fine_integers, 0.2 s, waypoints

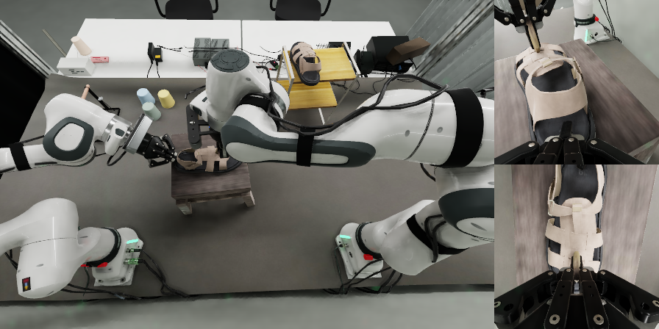R 285 64 344, -1 15 -99, 99 17 1, 5. L 270 215 304, -20 -76 -62, -96 27 -2, 1. Camera -22 -8 932, 40 -3 -92, -2 -100 2
28477,6361,34396,-19530,-23217,-1584,481,27020,21500,30427,13961,-18733,7084,68

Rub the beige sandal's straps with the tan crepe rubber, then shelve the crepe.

28440,9783,34394,-19548,-23027,-1426,0,27124,21737,27442,14279,-18971,6599,24
